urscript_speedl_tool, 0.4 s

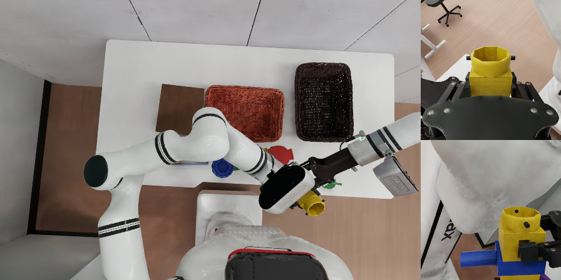R 238 630 -53, -67 60 -45, -74 -43 52, 44. L 226 579 -91, 71 56 -42, -66 32 -68, 44. Camera 955, -1 100 8, 100 1 0

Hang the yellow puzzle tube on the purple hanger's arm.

speedl(in_tool([0.000, 0.000, 0.000, 0.00, 0.00, 0.00]), a=5) # right
rq_move(1) # right
speedl(in_tool([0.000, 0.000, 0.000, 0.00, 0.00, 0.00]), a=5) # left
rq_move(255) # left
